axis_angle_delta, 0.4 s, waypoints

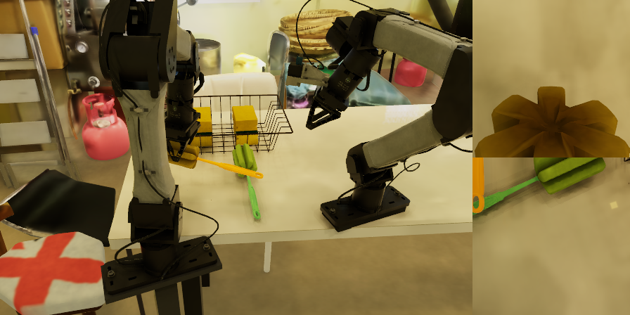R 146 -163 176, 28 41 -87, 80 -61 -3, 43. L 256 122 94, 4 8 -100, 79 -61 -2, 43. Camera -505 286 557, 79 -32 -53, -37 -93 0

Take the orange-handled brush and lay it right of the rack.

right position: -0.4 2.3 -1.6; rotation: 0.35 -0.41 0.84 8.1; gripper: 4.2
left position: -0.3 -4.7 1.5; rotation: -0.06 -0.16 0.99 5.9; gripper: 3.2
